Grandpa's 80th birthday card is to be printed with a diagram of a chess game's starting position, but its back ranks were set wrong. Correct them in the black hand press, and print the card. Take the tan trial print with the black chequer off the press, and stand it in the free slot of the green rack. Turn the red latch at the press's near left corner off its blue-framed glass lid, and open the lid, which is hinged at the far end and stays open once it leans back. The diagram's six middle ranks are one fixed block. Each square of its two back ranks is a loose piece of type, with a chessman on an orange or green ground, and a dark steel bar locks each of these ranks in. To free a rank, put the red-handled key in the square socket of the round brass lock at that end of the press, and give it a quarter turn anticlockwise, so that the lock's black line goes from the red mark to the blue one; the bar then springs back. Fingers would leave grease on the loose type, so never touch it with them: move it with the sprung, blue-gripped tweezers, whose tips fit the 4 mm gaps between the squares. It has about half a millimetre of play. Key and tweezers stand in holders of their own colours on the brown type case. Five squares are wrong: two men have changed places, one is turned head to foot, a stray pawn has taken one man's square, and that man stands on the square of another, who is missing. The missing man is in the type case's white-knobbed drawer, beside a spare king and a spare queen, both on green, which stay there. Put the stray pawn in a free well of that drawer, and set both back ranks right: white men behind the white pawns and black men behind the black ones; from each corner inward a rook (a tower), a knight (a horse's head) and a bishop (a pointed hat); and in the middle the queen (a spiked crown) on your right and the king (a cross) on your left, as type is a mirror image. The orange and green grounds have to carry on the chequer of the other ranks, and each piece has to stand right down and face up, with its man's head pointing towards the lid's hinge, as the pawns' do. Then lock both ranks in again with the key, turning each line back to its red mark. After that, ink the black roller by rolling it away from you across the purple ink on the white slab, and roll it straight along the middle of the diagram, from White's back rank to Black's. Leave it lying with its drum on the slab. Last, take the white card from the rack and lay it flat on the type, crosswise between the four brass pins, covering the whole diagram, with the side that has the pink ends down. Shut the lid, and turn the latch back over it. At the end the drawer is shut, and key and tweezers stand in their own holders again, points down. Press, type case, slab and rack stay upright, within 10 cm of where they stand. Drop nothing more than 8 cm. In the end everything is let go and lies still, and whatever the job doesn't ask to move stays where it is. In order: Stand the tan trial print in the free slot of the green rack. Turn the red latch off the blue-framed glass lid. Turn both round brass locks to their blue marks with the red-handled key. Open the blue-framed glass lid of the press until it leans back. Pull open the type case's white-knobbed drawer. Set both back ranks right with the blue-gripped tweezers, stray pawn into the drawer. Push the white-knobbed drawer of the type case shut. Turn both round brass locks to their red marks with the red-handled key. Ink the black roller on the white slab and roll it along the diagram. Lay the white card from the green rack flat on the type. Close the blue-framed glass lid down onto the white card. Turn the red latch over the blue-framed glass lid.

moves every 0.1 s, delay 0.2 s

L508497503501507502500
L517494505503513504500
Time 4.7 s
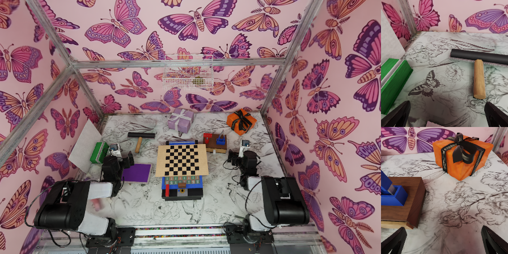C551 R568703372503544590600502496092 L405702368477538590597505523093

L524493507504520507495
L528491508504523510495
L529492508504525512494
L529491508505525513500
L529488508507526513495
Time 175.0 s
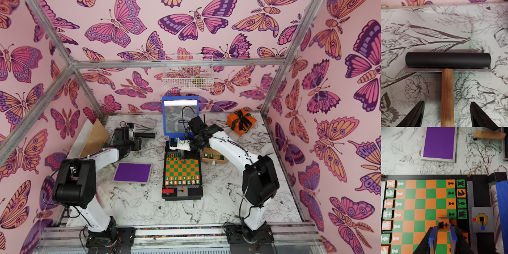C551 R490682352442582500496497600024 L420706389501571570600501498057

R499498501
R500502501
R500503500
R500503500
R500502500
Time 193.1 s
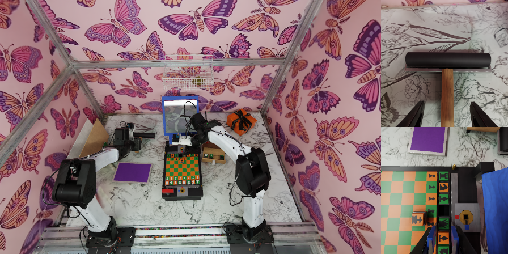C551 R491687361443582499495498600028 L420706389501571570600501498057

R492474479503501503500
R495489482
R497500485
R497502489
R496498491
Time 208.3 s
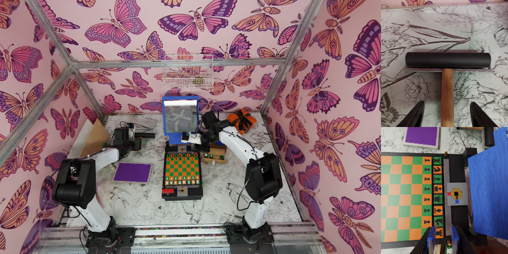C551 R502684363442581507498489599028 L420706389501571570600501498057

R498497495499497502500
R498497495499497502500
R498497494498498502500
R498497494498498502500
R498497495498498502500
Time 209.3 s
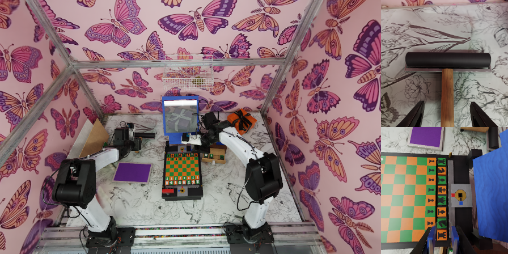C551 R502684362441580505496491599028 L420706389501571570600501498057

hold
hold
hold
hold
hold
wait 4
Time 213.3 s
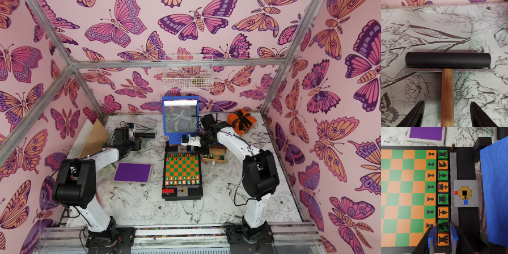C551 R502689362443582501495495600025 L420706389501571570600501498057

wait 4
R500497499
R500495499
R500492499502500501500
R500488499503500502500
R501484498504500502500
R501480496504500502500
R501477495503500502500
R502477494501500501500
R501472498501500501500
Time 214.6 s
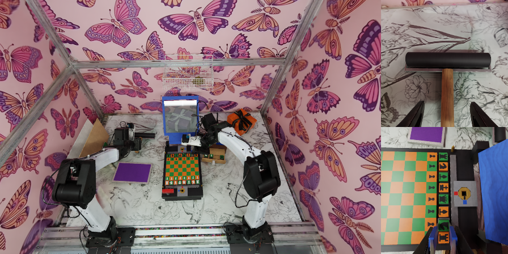C551 R502687361442581503495494600024 L420706389501571570600501498057

R499465503503500501500
R498468505505506502500
R498478506506512502500
R500487502504519501500
R499488501503523502500
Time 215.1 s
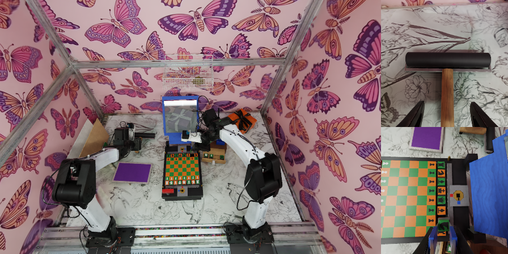C551 R502680362441581505496491600024 L420706389501571570600501498057

R497488502503525503500
R497487504503527503500
R498488505503528503500
R498488505503529503500
R498489505503530504500
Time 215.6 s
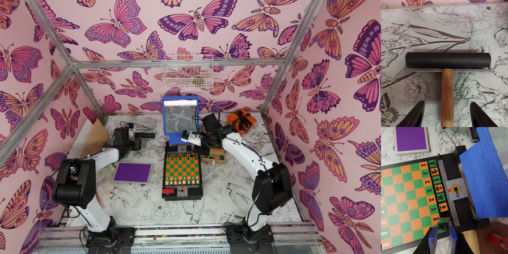C551 R503679359446582520523491597024 L420706389501571570600501498057

R499489505503530504500
R500489505504530504500
R500488506504530504500
R500488505504530504500
R501487505505530504500
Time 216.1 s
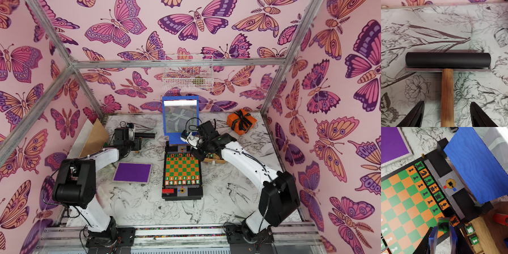C551 R503679357455583533549492587024 L420706389501571570600501498057

R502488505505530504500
R502488504505530504500
R502488504505530505500
R503488503505531504500
R504489502504531504500
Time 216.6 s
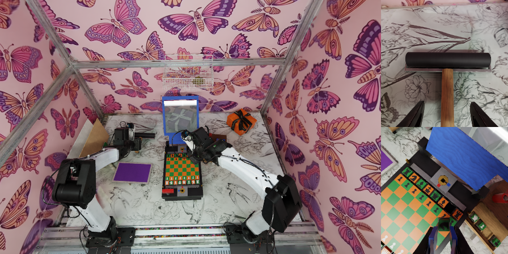C551 R503679354469583547575492566024 L420706389501571570600501498057

R505490501504531503500
R505490502504530503500
R504491504504530503500
R502493504504530503500
R502495503503530503500
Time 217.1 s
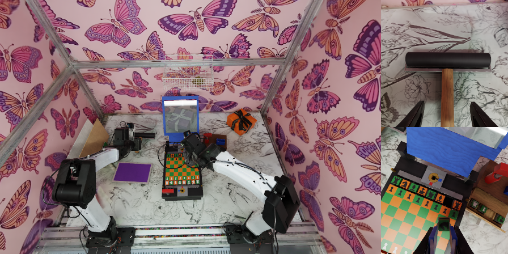C551 R503679352482582554590492542024 L420706389501571570600501498057

R499494503504526503500
R499493504504523504500
R498495506505516504500
R498498507505511504500
R498498507505507503500
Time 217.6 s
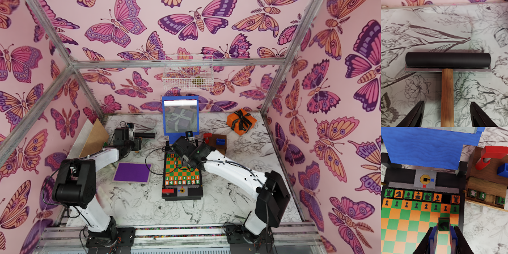C551 R502679350496582557599494514024 L420706389501571570600501498057

R498501507504505501500
R499504506504504500500
R500505505504503499500
R500504505504503499500
R498501506504502500500
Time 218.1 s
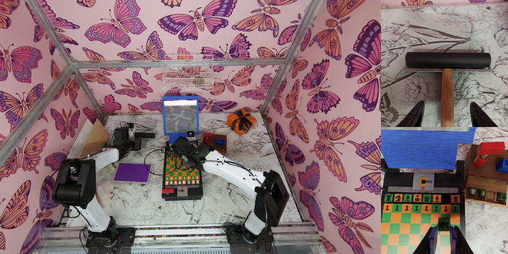C551 R502680350498582557600497507024 L420706389501571570600501498057

R497499506504502500500
R498499506504502500500
R498499506504502500500
R498499505503502500500
R499500504
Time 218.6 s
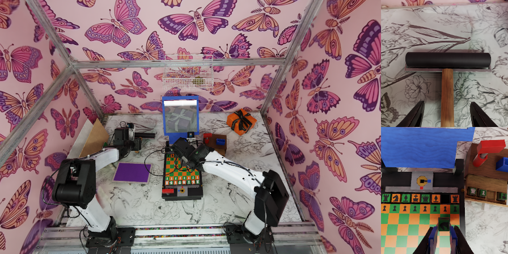C551 R502681351499582558600497506024 L420706389501571570600501498057

hold
hold
hold
hold
hold
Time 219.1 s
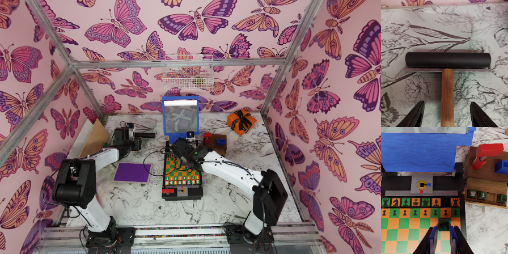C551 R502681352500580560600497505024 L420706389501571570600501498057

R500502500
R500504500499500499500
R500507500
R501509500498500497500
R501510500498500497500
R501510500498500497500
R501507500
R501504500
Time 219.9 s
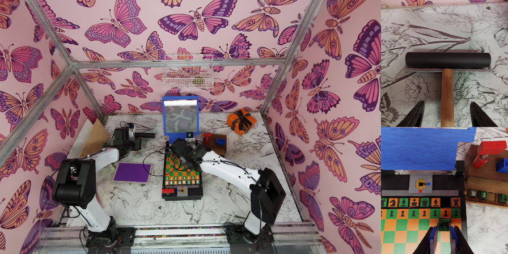C551 R502683352502581559600495505024 L420706389501571570600501498057

R501502500
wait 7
R501500500500500500504
hold
hold
hold
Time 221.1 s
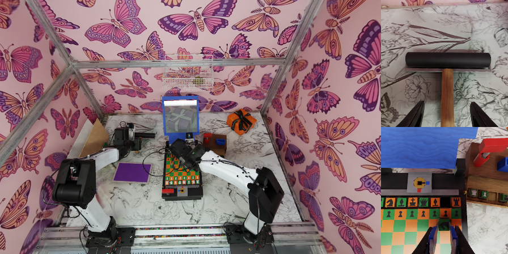C551 R502684352502581558600494505025 L420706389501571570600501498057

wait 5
R500497499
R500494499501500501500
R501491498
R503487498502500502500
R503482497
R504476497
R502471498
R498467500502500504500
R494469502502494506500
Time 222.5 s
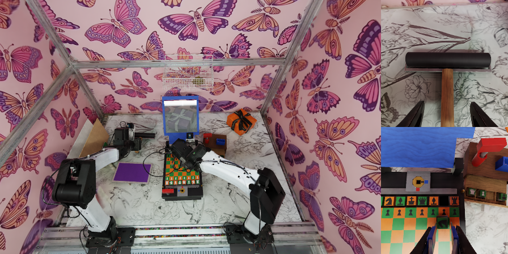C551 R502684352503581558600493505028 L420706389501571570600501498057

R493477501502488506500
R494483498501481505500
R494486498501476505500
R494489498501473504500
R491489498501471504500
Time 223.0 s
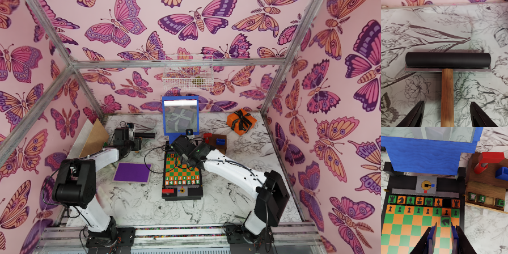C551 R502677352495581559599496514028 L420706389501571570600501498057

R489488498501470504500
R488488498501469504500
R489488497502469504500
R489489496502469505500
R489489494502469505500
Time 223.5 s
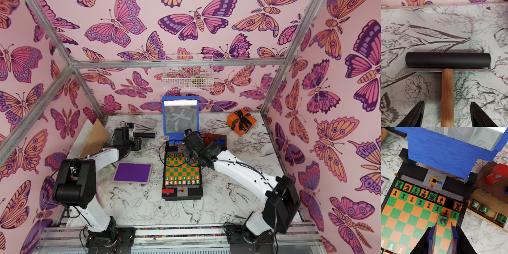C551 R503677352479582553591496542028 L420706389501571570600501498057

R489488494502468505500
R489487494502468505500
R490488493502468505500
R490488493502469506500
R490488492502468506500
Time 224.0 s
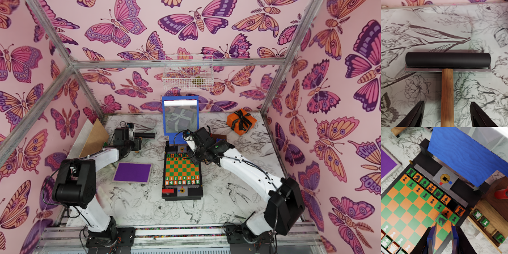C551 R503678353464583543573496568028 L420706389501571570600501498057

R490489491501468505500
R490489491500468505500
R489490492500468505500
R490492492500469505500
R491494491499469505500
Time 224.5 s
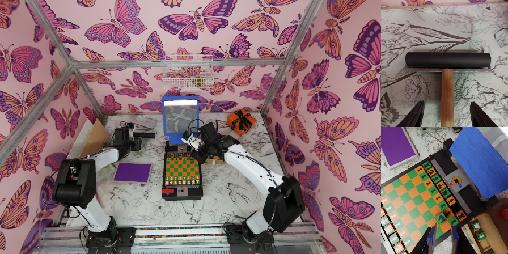C551 R503677353451582530548497587028 L420706389501571570600501498057

R492494490499469505500
R492494491499469505500
R493494490499469505500
R492493493500473505500
R492493494501476506500
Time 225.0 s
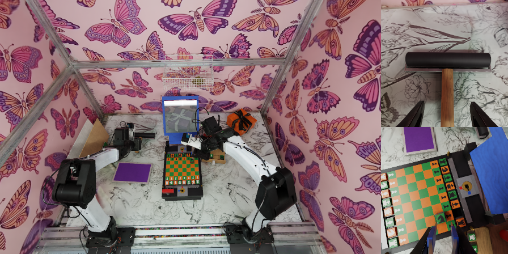C551 R503678353445582513519496598028 L420706389501571570600501498057

R493494493501483506500
R494497493500489506500
R494498493498493506500
R494501494497495505500
R494501494497496505500
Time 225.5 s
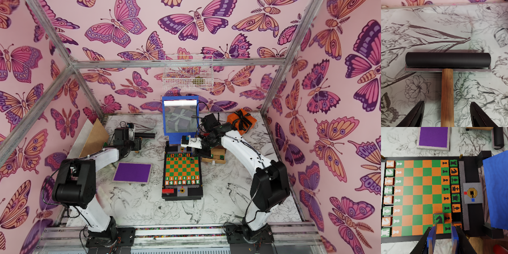C551 R503679354444582505499493600028 L420706389501571570600501498057

R494501494496497505500
R494499494496497505500
R494498495497497505500
R494498495497497505500
R494498495496497505500
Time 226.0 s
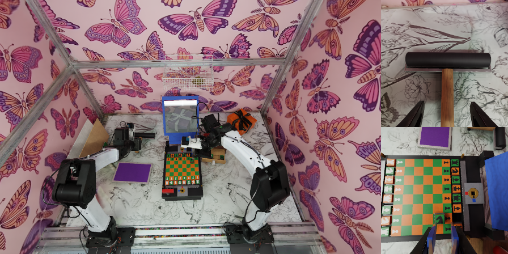C551 R503680354444582504497493600028 L420706389501571570600501498057

R494498495497498505500
R496498496497498504500
R498497497498499503500
R499498498
hold
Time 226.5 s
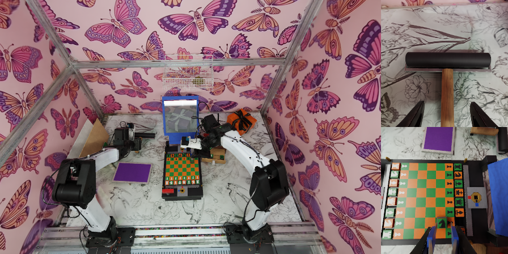C551 R501680353440580501495495600028 L420706389501571570600501498057

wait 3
R501503500
R500505500499500498500
R500508500
R500510500498500498500
R501509500
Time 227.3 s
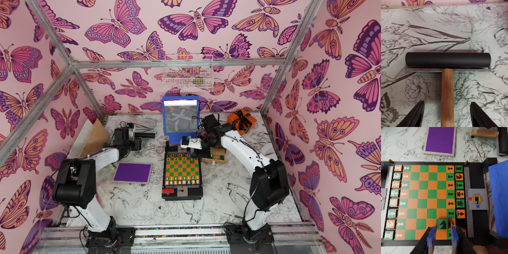C551 R501680352439579500495496600028 L420706389501571570600501498057

R500509500498500498500
R500509501
R500509501498500498500
R500506501
R500503500
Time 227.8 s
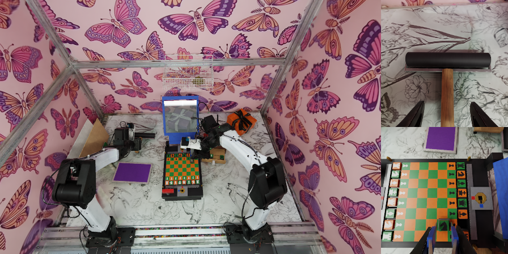C551 R501683352440580498495499600028 L420706389501571570600501498057

hold
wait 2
R500500501501500499493
R501500501501500499493
hold
hold
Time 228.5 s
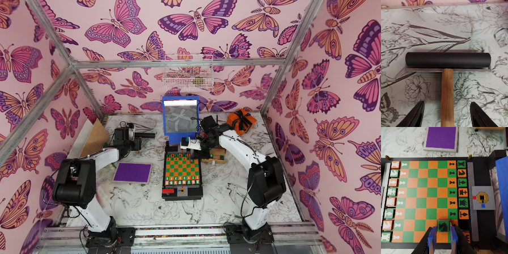C551 R501684352441580497495500600025 L420706389501571570600501498057

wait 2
R501500501
hold
R501497500
R501495500502500500500
R501491499503500501500
R502486498504501501500
R502481499505501501500
R501476500505500502500
R499477504505506503500
R498478509506511504500
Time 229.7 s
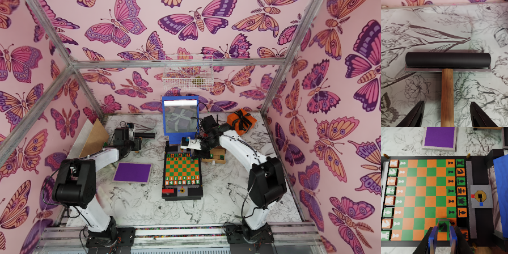C551 R502683353442581498495498600024 L420706389501571570600501498057

R498481509506518504500
R498484509505523505500
R497488508503526505500
R497488509502527505500
R497488511502528505500
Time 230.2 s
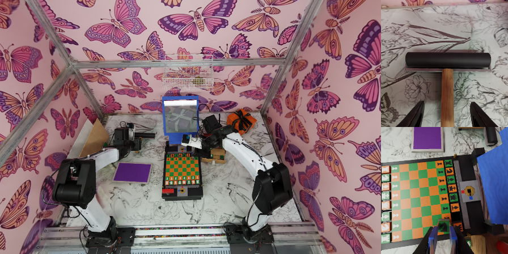C551 R503680354442581509508495600024 L420706389501571570600501498057

R497487511503528506500
R498488511503528506500
R498487511503529506500
R499487512504529506500
R499487512504529506500
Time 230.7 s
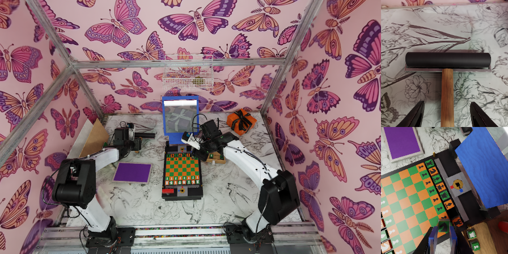C551 R503680356449581527541495591024 L420706389501571570600501498057

R500487511504529506500
R500486512504529507500
R501486511505529507500
R501487510505529507500
R502487510505530507500
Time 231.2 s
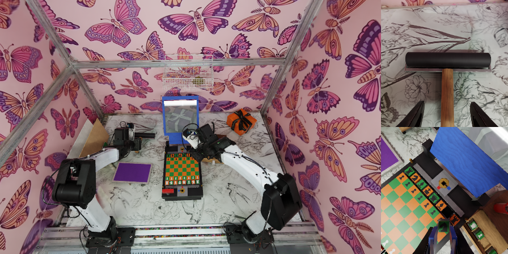C551 R504680358460581542567495574024 L420706389501571570600501498057

R502486510505530507500
R502487511505530506500
R502488511505529506500
R501489512505529506500
R501491512504529505500
